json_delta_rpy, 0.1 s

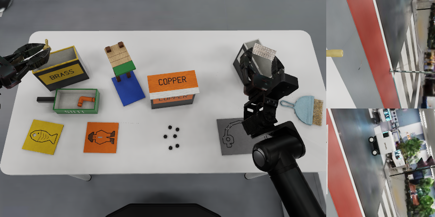R 599 -311 201, 97 -22 -9, -24 -95 -22, 75. L 599 378 203, 77 -59 -26, -61 -79 0, 18. Camera 145 8 848, 37 -1 -93, 0 -100 1

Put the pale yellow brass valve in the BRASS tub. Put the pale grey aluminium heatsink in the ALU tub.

{"right": {"position": {"x": 1.1, "y": -6.5, "z": 2.5}, "rotation": {"roll": 5.7, "pitch": 1.1, "yaw": -5.7}, "grip": 0.64}, "left": {"grip": 0.05}}
